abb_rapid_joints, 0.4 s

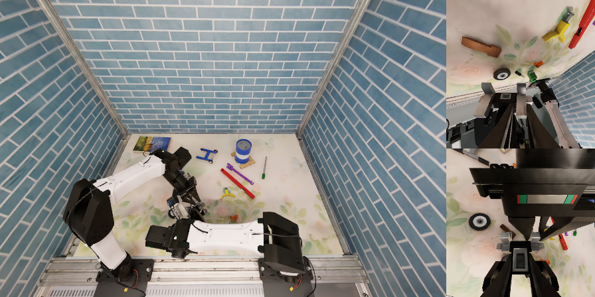R joints 82 108 83 -56 46 43, 172 53 134, 72 1 -69, 40 -82 40, 25. L joints -31 104 81 -70 40 -48, 222 45 131, -36 -53 -77, 39 -83 39, 21. Camera -53 -58 801, 64 -1 -77, -1 -100 1
T_ROB_R: MoveAbsJ [82.4,107.8,83.3,-56.5,46.3,43.4], vmax, fine, tool0;
T_ROB_R: g_MoveTo 24.6;
T_ROB_L: MoveAbsJ [-30.9,104.4,81.4,-69.7,39.7,-48.3], vmax, fine, tool0;
T_ROB_L: g_MoveTo 21.5;

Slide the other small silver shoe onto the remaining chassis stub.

T_ROB_R: MoveAbsJ [81.0,108.1,81.5,-52.1,46.4,43.1], vmax, fine, tool0;
T_ROB_R: g_MoveTo 0.0;
T_ROB_L: MoveAbsJ [-21.9,104.4,87.7,-78.4,39.4,-44.3], vmax, fine, tool0;
T_ROB_L: g_MoveTo 21.1;
